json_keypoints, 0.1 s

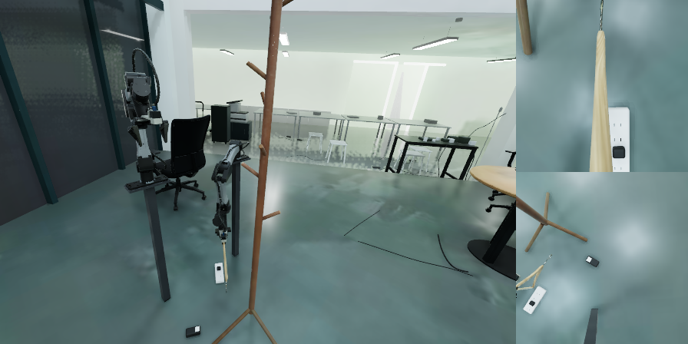R 281 -358 1178, 46 -1 -89, 0 -100 1, 93. L 215 25 426, 28 -16 -95, -57 -82 -3, 12. Camera 1148 -680 1417, -63 67 -38, 71 70 5
{"right": {"points": [225.5, -356.7, 1284.7, 280.7, -301.2, 1177.6, 280.4, -414.4, 1178.6]}, "left": {"points": [180.9, 44.1, 539.9, 205.5, 12.0, 425.8, 223.6, 38.4, 426.8]}}

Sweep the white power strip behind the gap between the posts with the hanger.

{"right": {"points": [225.4, -356.6, 1284.8, 280.6, -301.1, 1177.7, 280.3, -414.3, 1178.6]}, "left": {"points": [176.6, 45.3, 538.1, 198.4, 16.1, 423.3, 210.7, 31.8, 423.4]}}
